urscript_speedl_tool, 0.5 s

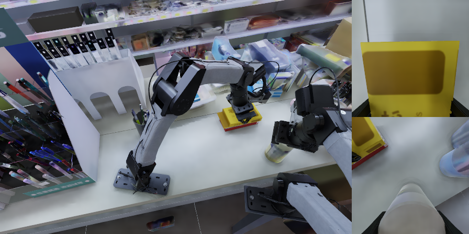R 315 510 299, 15 91 40, 94 0 -34, 64. L 225 580 472, 25 97 5, 18 1 -98, 86. Camera 630, -7 77 63, 100 9 0

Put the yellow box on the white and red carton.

speedl(in_tool([0.000, 0.000, 0.000, 0.00, 0.00, 0.00]), a=5) # right
rq_move(117) # right
speedl(in_tool([-0.002, -0.001, 0.000, 0.01, 0.00, -0.01]), a=5) # left
rq_move(59) # left
